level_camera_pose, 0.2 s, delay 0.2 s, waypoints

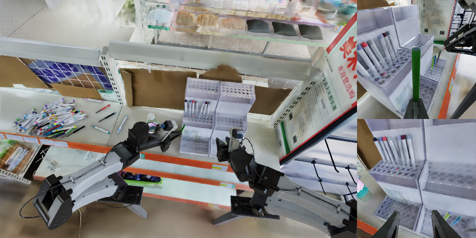R 204 714 356, -24 35 91, 97 16 19, 44. L 18 706 380, 89 22 40, 40 7 -92, 7. Camera 926, 2 84 54, 100 -2 0
R551679339476535591597516519044 L504677345589522540540507408007

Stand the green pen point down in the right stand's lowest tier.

R542676337447536577584510553045 L516685345592513537537499407000
